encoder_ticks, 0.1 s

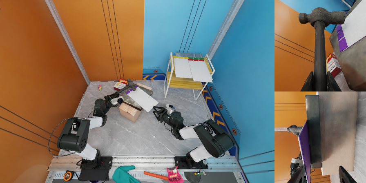R joints 26 90 17 64 -18 88, 320 -90 139, 71 69 -14, -11 -10 -99, 55. L joints -7 92 32 57 21 59, 424 191 203, 88 -47 -3, -27 -45 -85, 21. Camera -108 28 879, 63 1 -77, 0 -100 -1
2340,3071,2245,2777,1839,3052,55,1969,3090,2415,2699,2284,2717,21

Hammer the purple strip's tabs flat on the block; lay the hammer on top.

2267,2960,2184,2780,1759,3051,55,1861,3015,2405,2685,2103,2624,0
